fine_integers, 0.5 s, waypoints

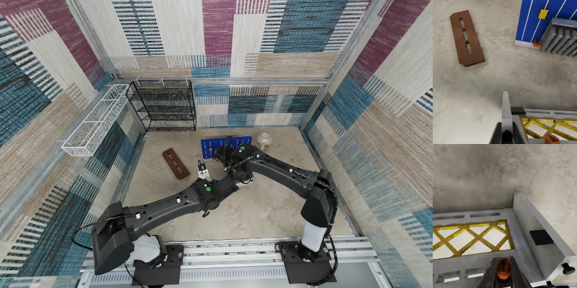R 276 -55 142, 17 -13 -98, 16 -97 16, 13. L 247 107 145, 64 17 -75, 26 -96 0, 10. Camera -46 56 799, 63 -1 -77, -3 -100 -1
27563,-5515,14156,29693,2675,2440,1340,24721,10658,14455,-28282,-3792,-10726,1002

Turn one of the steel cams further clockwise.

27552,-5536,14234,29686,2649,2444,2343,24708,10655,14454,-28276,-3791,-10727,372
